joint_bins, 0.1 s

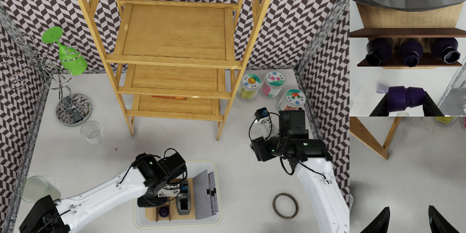R joints -1 77 63 -50 -8 -19, 319 -282 162, 43 14 -89, 34 -94 2, 55. L joints -55 98 75 -73 -6 33, 179 86 100, 1 15 -99, -100 -2 -2, 44. Camera 15 -3 941, 47 0 -88, -2 -100 -1

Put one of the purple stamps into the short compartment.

128 128 128 128 128 128 152 128 128 128 128 128 128 107
